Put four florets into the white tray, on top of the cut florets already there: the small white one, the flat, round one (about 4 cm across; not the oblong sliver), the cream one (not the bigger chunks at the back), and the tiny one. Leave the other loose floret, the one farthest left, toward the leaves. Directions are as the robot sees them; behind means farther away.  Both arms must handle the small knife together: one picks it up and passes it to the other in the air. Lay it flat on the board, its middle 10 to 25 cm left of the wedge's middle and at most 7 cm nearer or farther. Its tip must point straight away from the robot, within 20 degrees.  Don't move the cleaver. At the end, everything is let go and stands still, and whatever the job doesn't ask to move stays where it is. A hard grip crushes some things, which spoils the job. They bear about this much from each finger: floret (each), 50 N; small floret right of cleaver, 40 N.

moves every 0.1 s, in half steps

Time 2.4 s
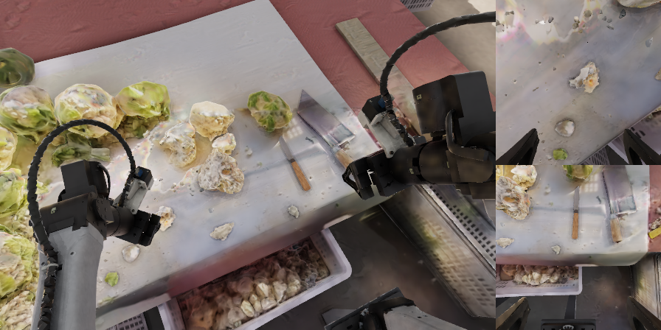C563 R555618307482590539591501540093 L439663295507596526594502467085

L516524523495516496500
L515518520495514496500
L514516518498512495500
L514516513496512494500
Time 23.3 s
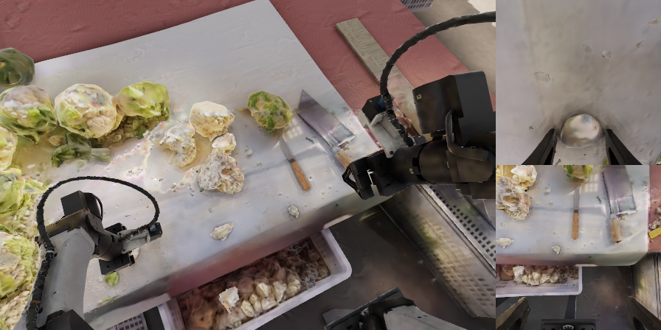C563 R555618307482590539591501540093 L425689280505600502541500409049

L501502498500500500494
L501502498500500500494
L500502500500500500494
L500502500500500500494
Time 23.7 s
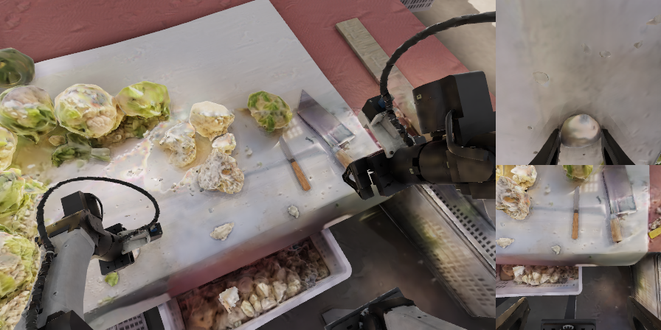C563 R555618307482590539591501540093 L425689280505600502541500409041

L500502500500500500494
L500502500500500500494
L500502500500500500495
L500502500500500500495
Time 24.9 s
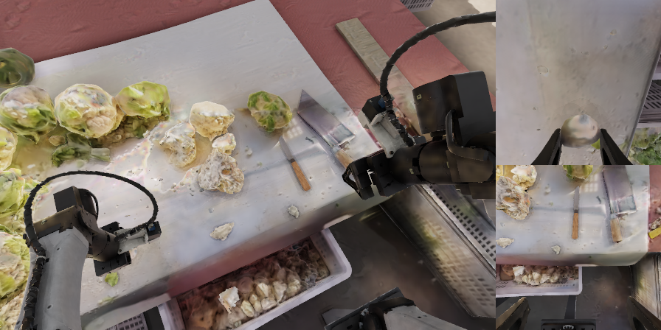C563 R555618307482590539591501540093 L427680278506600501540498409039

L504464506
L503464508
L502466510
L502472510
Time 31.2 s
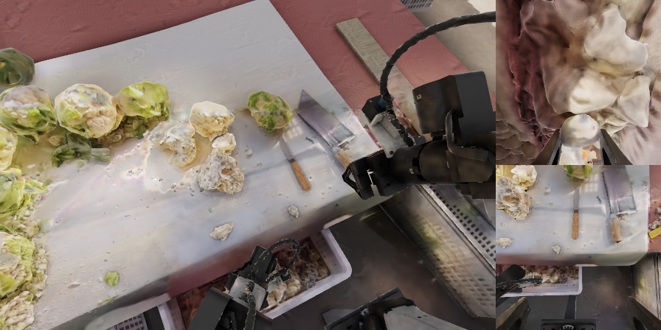C563 R555618307482590539591501540093 L504723258506600502541500409041

L486518498500500504513
L486516496498500504508
L487516494
L486516493
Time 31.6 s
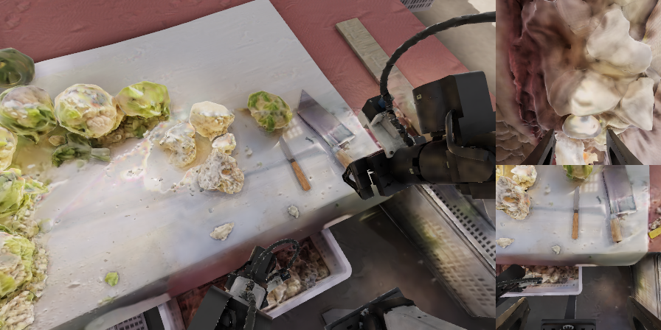C563 R555618307482590539591501540093 L504724258506600503541500409051

L487512494
L491506496
L496502498
L497502496
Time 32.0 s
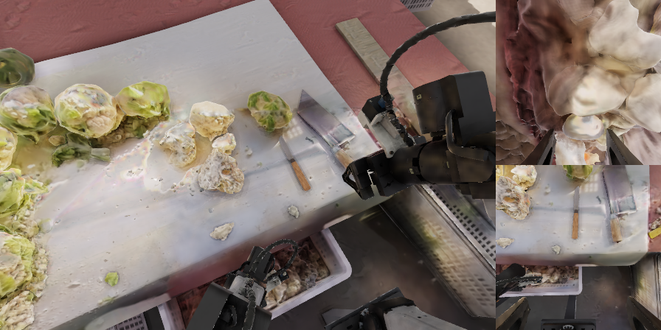C563 R555618307482590539591501540093 L503725258505600502541500409051

L497502496
L497502496
L499502497
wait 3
R491528500498490499493 L503470495
R480556500495480496493 L503440488
R471580500495472496500 L507412486
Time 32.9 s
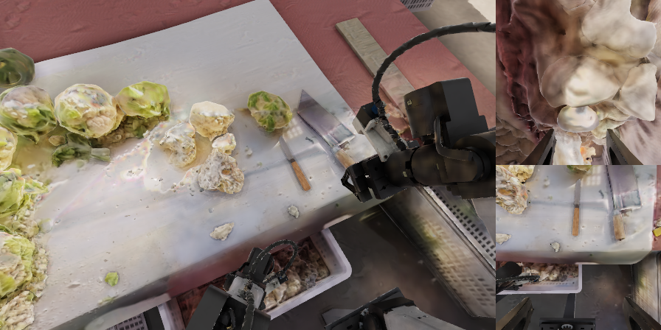C563 R555624307483592534590501543087 L501722256504600500541499409051

R471560504499474497500 L512414494
R467552509505472498492 L510412498505498498500
R464552512507468499492 L505414489
R459568507504464500500 L502402490500496500500
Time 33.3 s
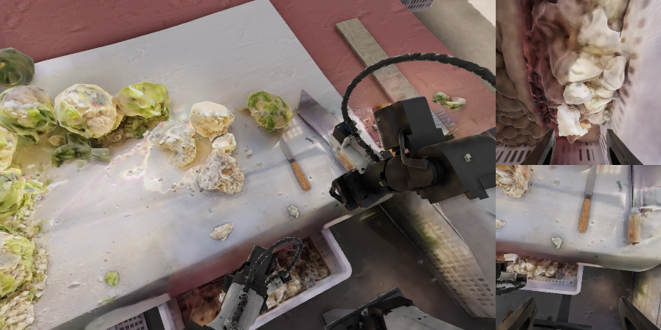C563 R551636306482594528584500554079 L502710256505600502541500409051

R468554507504470500500 L504412495
R466554511504470500492 L502410501505490494500
R464560512504468500492 L500406500510484489500
R459578507501464498500 L496396500513480486500
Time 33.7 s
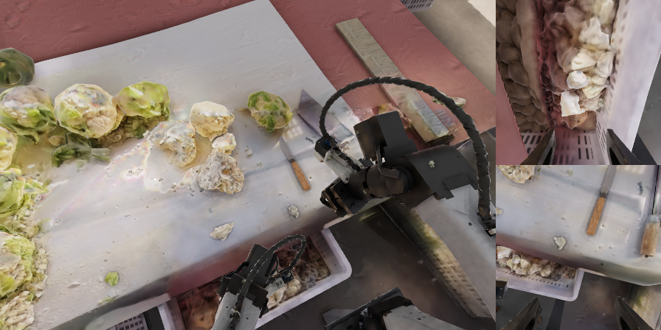C563 R548644307480594526577499564072 L502700256506600504543502410051

R464566505498470499500 L497410501511482485500
R464566510498468499492 L494416495509480486500
R462566511500468500492 L494418490505480485500
R460582505498464499500 L494404495509478482500
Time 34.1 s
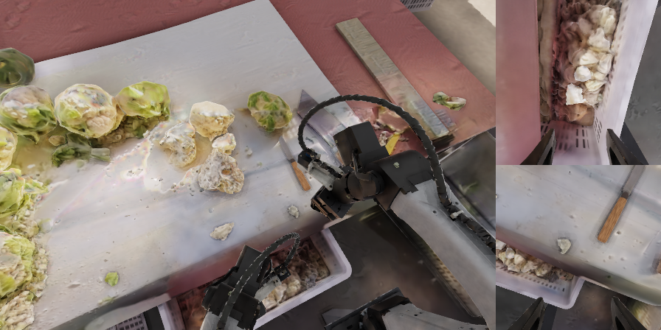C563 R543658307479596519566499575064 L499686256511599512551505414051

R466568502498470499500 L498412499510482483500
R465566503498468499492 L492410503513480482500
R462568506500468500492 L482412500514478480500
R459582503496464498500 L471404500517474477500
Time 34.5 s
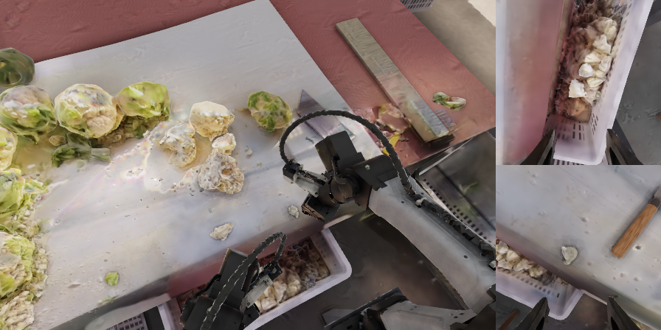C563 R539669308479597514555500584057 L495675255515597519560506421051

R468570498496470500500 L481416502517480479500
R478540501499480502500 L472428498517480479506
R484514501502488505500 L458438496517480479506
R487504498502490505500 L440436492520476476500
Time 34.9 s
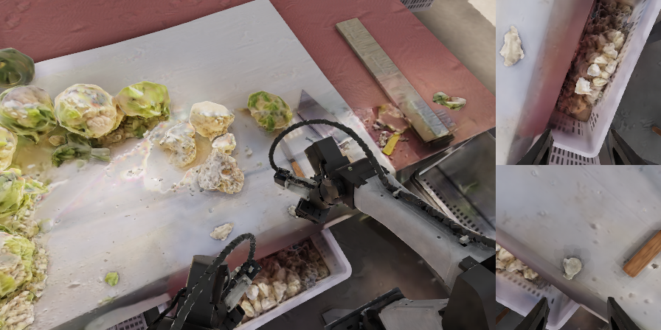C563 R536675309479597512548499588057 L487666255519594529572506431057

R490506493498492504500 L460452490517486482500
R494506490496494503500 L461470484515492483500
R494508488496494503500 L455484483513494482500
R494508488497496501500 L433484482516488481500
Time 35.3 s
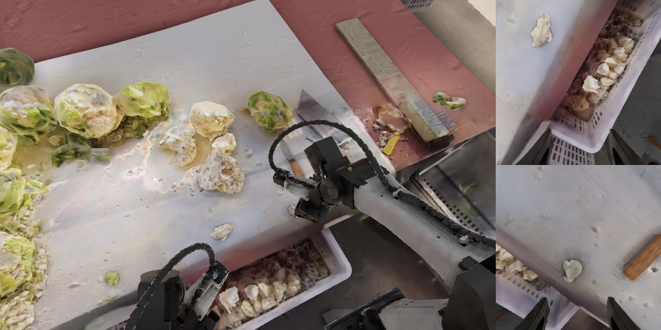C563 R536676308478597512546500589057 L476663253521591536581505441057

R495506491 L453478487518496484500
R497502496 L459478489520500485500
L454482489521500483500
L442484488521496483500
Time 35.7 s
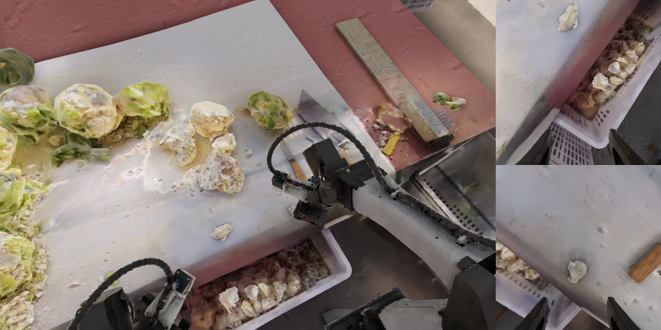C563 R535676307477597511545501589057 L463662251523587544587503450057

L460482492520500485500
L470482497521504488500
L477484498519506487500
L476484500519504489500
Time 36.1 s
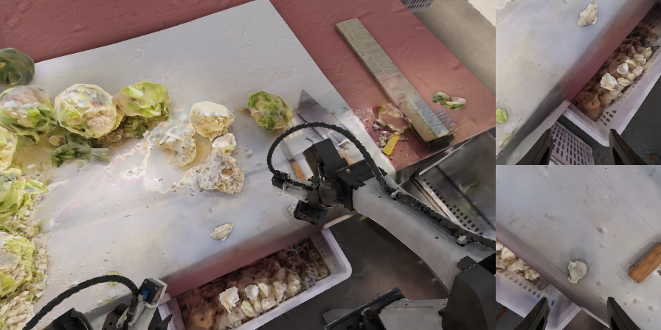C563 R535676307477597511545500589057 L454662248524583550589501455057

L482484500518504491500
L488480506517506492500
L492478507516504494500
L492478507515504496500
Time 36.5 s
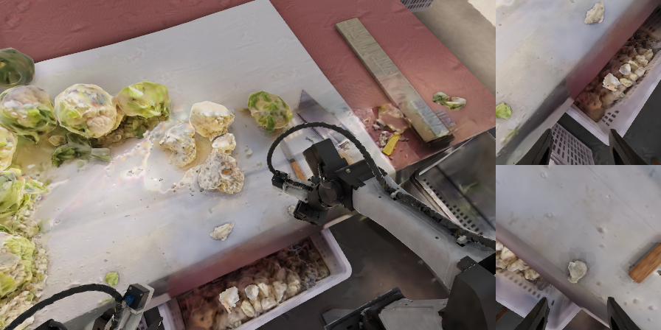C563 R535676307477597511545500589057 L450663247526581552590499457057

L491474509515504496500
L489474508515502496500
L490472511515502496500
L491470514516502499500
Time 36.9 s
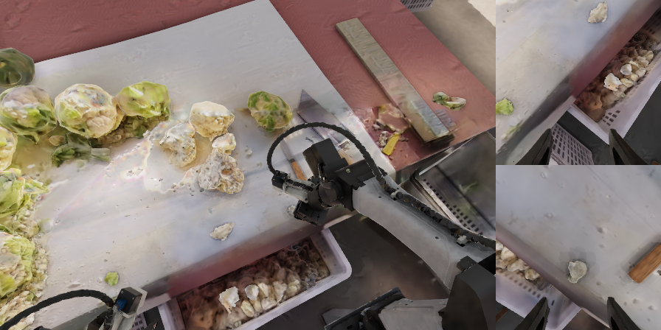C563 R535676307477597511545500589057 L448663246527580554591498458057

L498470514515504501500
L499470515513504500500
L502470514513504500500
L502472514512502499500
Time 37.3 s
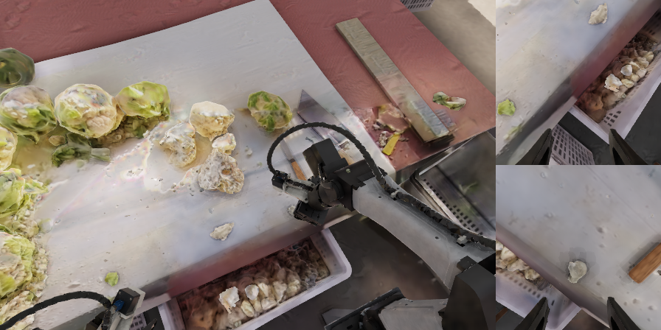C563 R535676307477597511545500589057 L448663247527579554590498457057

L502472514511502501500
L502472514511502501500
L501476512511502501500
L503484508507502499500
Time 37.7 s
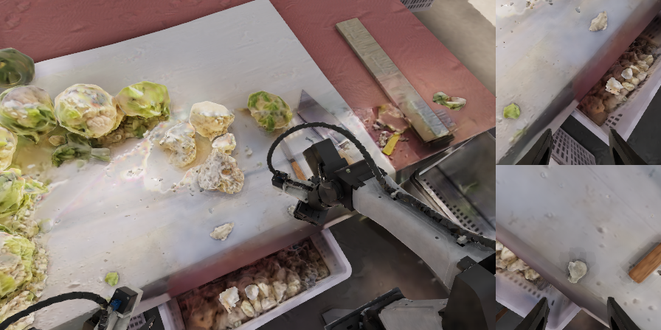C563 R535676307477597511545500589057 L447661248528578557590499457057

L505490504
L502494501
hold
hold
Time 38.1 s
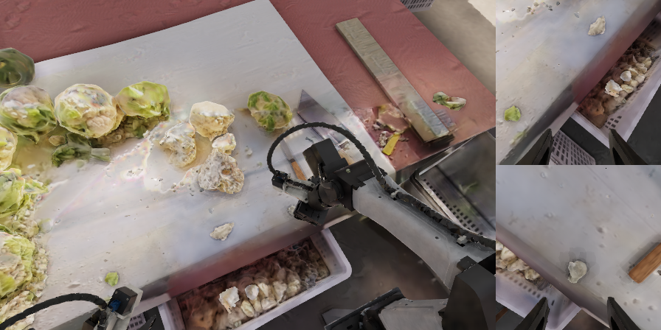C563 R535676307477597511545500589057 L448660248529576558590499456057

hold
hold
R493528501
R487558505
R482580505
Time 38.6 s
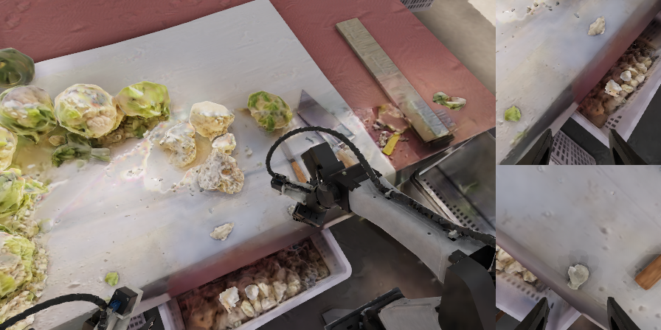C563 R535682307478597509544502590057 L448659248529576558590500456057

R482562509
R482532516
R485506522507502503495
R489500515505502503495
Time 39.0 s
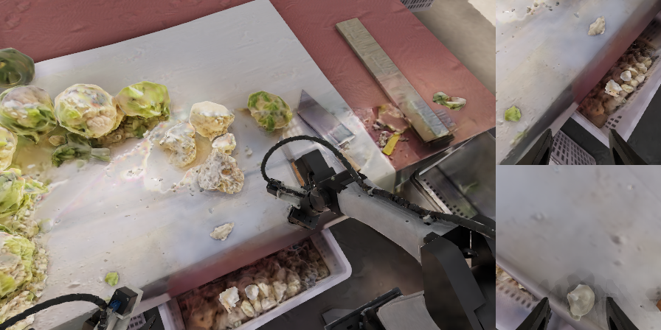C563 R533688308478597509544501590053 L448659248529576558590500456057

R494500508502502501492
R496500505502502501492
R496498505502502501492
R496500503500502500492
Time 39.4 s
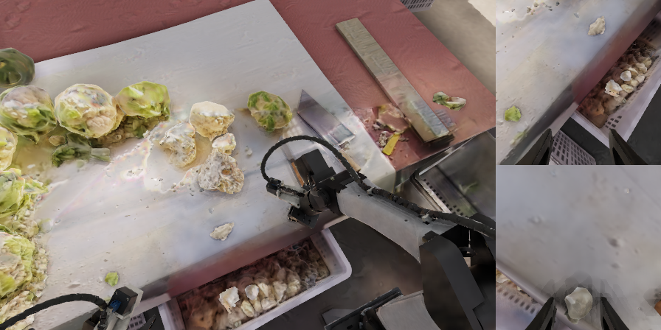C563 R532688308477597510544501590042 L448659248529576558590500456057

R497500501500500500492
R497500501500500500492
R499498502500500500492
R498498504500500500492
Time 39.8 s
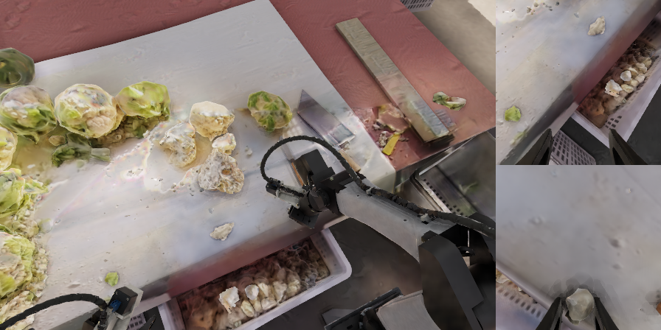C563 R532688308477597510545501589032 L448659248529576558590500456057

R499498502500500500492
R498498504502500501492
R498496504502500501492
R498496504502500501492
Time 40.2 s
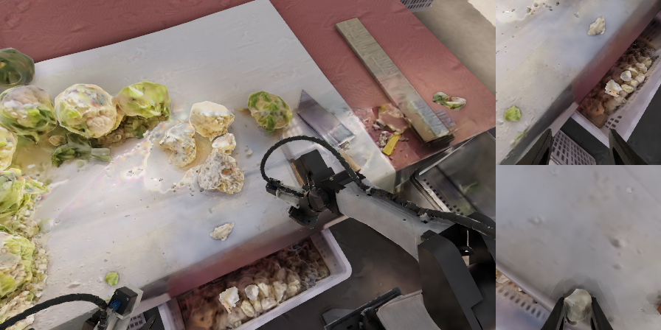C563 R532688308477597510545501589025 L448659248529576558590500456057

R498496504502500501495
R498496504502500501506
R497468496
R495442491
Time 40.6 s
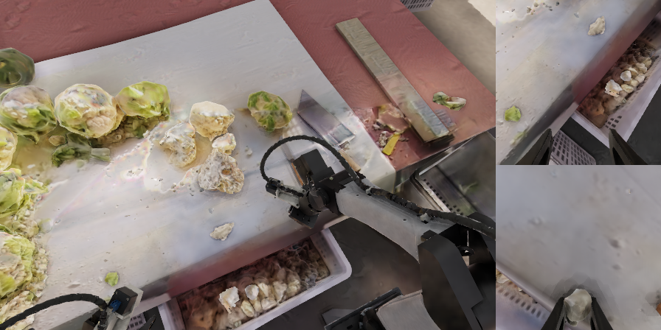C563 R532687308477597510545501589025 L448659248529576558590500456057

R494416484
R497404479
R504434478
R509468476493502497500
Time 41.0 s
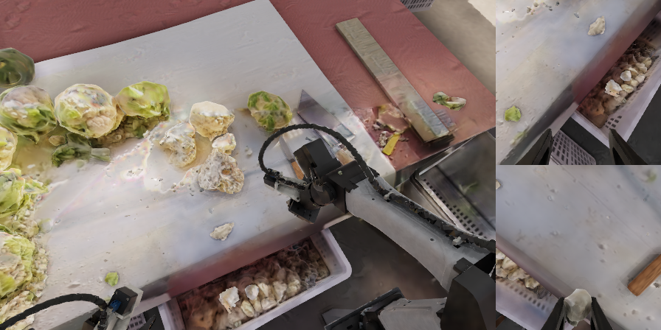C563 R530674308475596514544499590025 L448659248528576558590500456057

R514496476492502494500
R512500479494500495500
R509498486
R508498488
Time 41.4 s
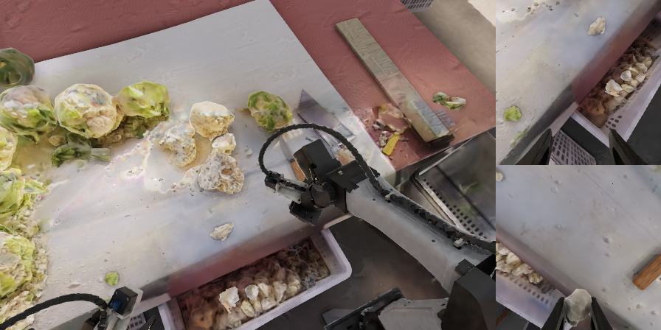C563 R531675306477597511545500590025 L448659248528576558590500456057

R506496492
R503496493
R502496496
hold
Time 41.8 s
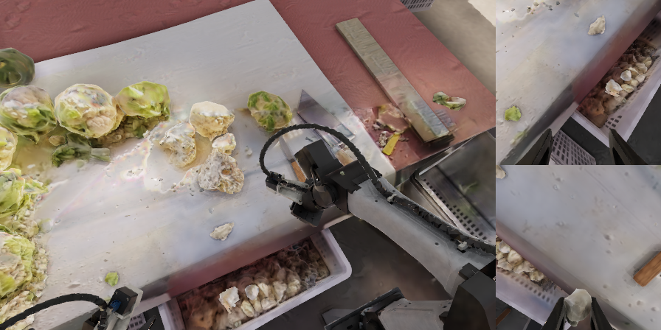C563 R531674306477597511545500589025 L448659248528576558590500456057

hold
hold
R501504498
hold
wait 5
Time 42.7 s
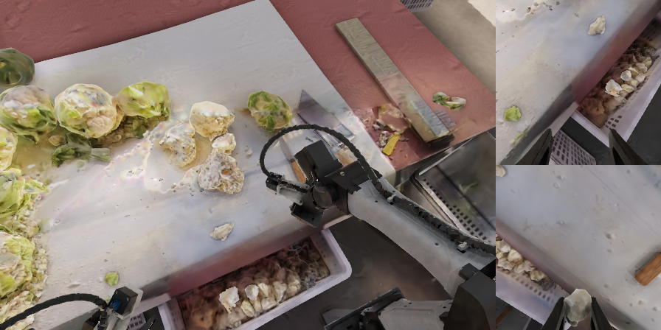C563 R531674305478597511545501589025 L448660248528576558590500456057

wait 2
R493500472500490500500
R487500443500478500500
R483498419500470500500
R488494441501476503500
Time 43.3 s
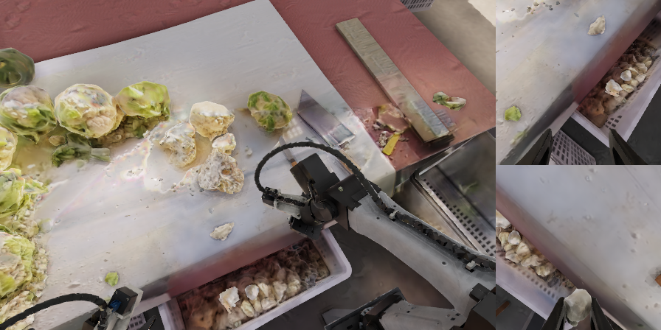C563 R529674297477597509535500594025 L448660248528576558590500456057

R489496439499476502500
R489500430497472501500
R485500411496466500500
R488498432497474501500
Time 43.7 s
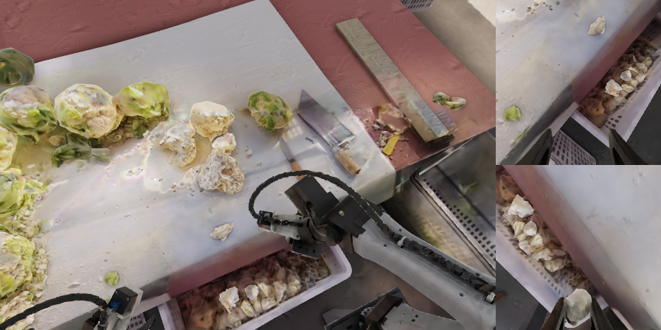C563 R527674287476597506523499597025 L448660248528576558590500456057

R490502433497474501500
R489508429496470500500
R487512419496466500500
R486526422496462500500
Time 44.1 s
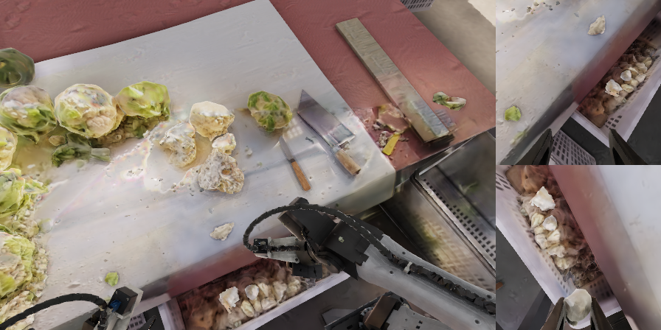C563 R525675275475597502505499600025 L448660248528576558590500456057

R487544430496458500500
R486542449496466500500
R483554470498466504500
R476566484499466506500
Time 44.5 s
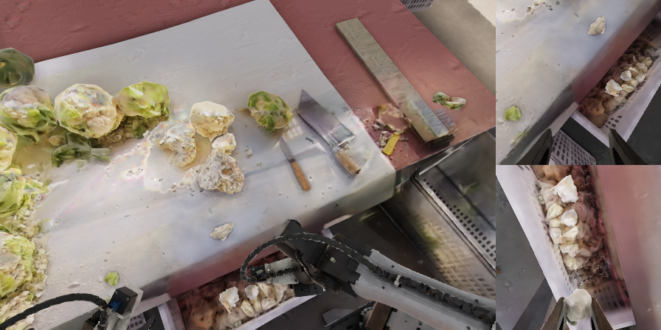C563 R525683266478598497487500599025 L448660248528576558590500456057

R478580485497464505500
R476582489498462508500
R470580497499462511500
R469582501500460513500
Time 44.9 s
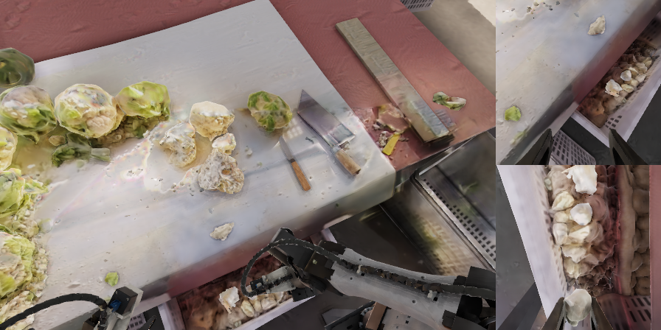C563 R525696264481598492473503596025 L448660248528576558590500456057

R471558502500470513500
R471558504500480513500
R472564509500488513500
R477580507499492511500
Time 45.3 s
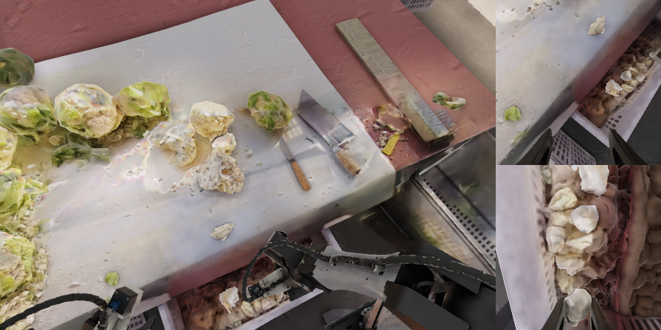C563 R523709264481598490462503592025 L448660248528576558590500456057

R483570503498496508500
R475556510501496512500
R470544517500498513500
R474544517499498511500
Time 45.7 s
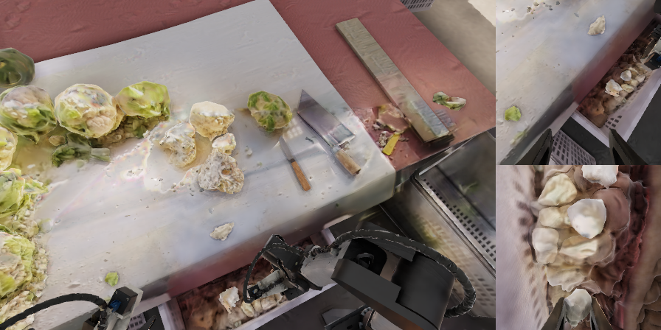C563 R523719265481598490460502592025 L448660248528576558590500456057

R480538515498498508500
R477530516498498508500
R477522516498498508500
R481520513498500508500
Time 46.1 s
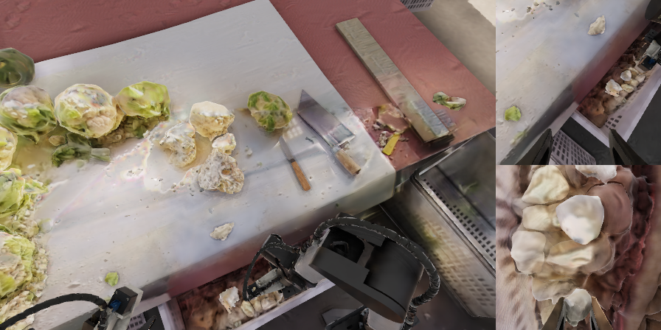C563 R521723266480597490460501592025 L448660248528576558590500456057

R485520508497500507500
R488522506496500505500
R488522506496500505500
R488518506496500505500
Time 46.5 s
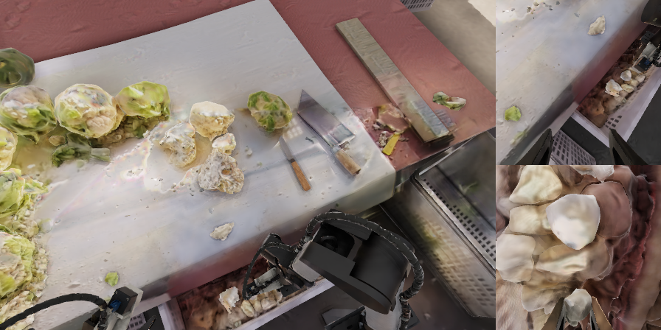C563 R520726267478597491460500592025 L448660248528576558590500456057

R491512505496500505514
R496510503496498503513
R500510500496498500508
R504510495494498499500
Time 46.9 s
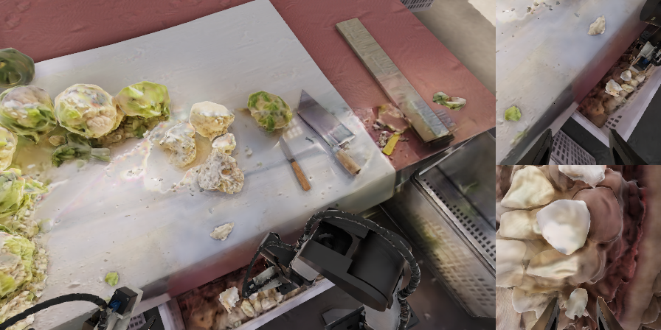C563 R519726268476597492460498592037 L448660248528576558590500456057

R504510495492500498500
R505508494494500499500
R505506494
R507504494
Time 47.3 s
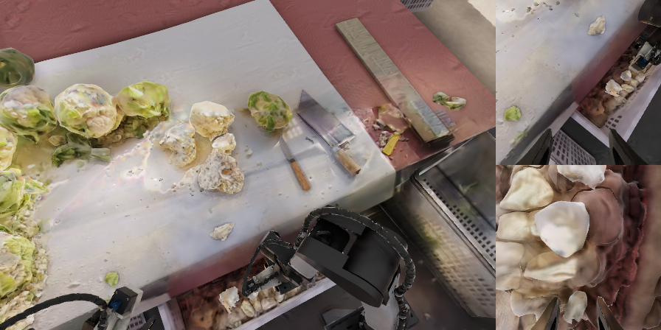C563 R519727268476596490460500592037 L448660248528576558590500456057

R507504494
R507504494
R507502494
R507502494
R506502496
R506502496
R504502497
R504502497
R505500498
R505500498
R504500497
R504500497
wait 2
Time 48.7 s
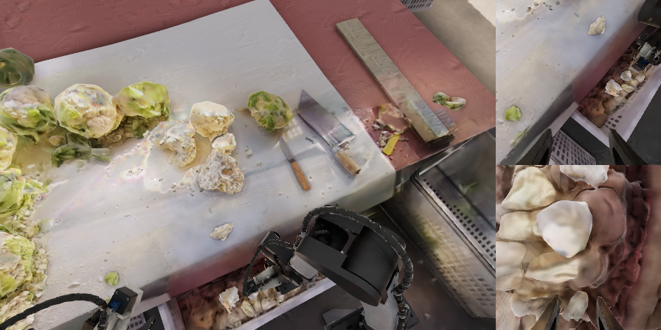C563 R519727268476596489460500592037 L448660248528576558590500456057

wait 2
R509456486
R515412472
R508368477
R494350490
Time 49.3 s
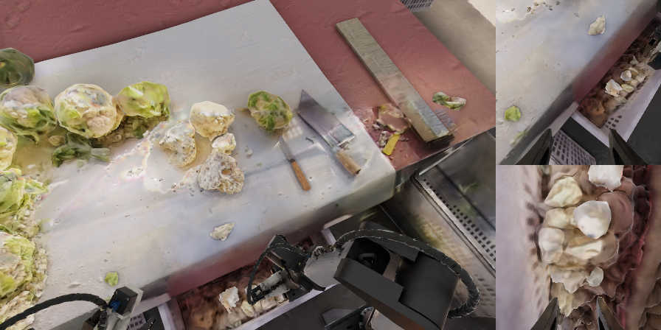C563 R523714264477597489459501591037 L448660248528576558590500456057

R487358505498516504500
R496372505491530500500
R502382501487542498507
R500382504484550501507
